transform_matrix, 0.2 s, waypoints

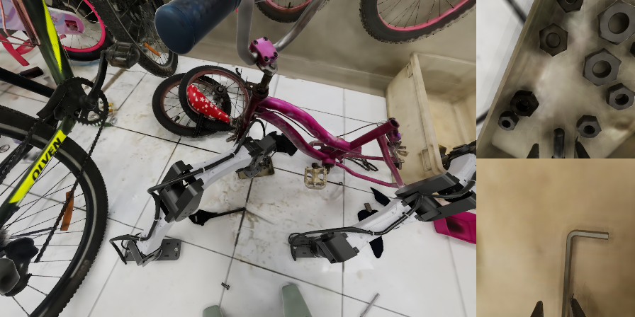R 296 -860 45, 16 -46 -87, -76 51 -41, 18. L 318 -54 22, 15 1 -99, -80 -58 -13, 23. Camera 50 -2 715, 42 -2 -91, -2 -100 1
right matrix: -0.629 -0.760 0.161 0.296 -0.730 0.507 -0.458 -0.860 0.267 -0.406 -0.874 0.045; gripper: 0.018
left matrix: 0.575 -0.804 0.151 0.318 -0.814 -0.581 0.008 -0.054 0.081 -0.128 -0.988 0.022; gripper: 0.023

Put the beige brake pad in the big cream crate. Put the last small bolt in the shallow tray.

right matrix: -0.635 -0.756 0.155 0.295 -0.721 0.509 -0.471 -0.863 0.278 -0.411 -0.868 0.047; gripper: 0.019
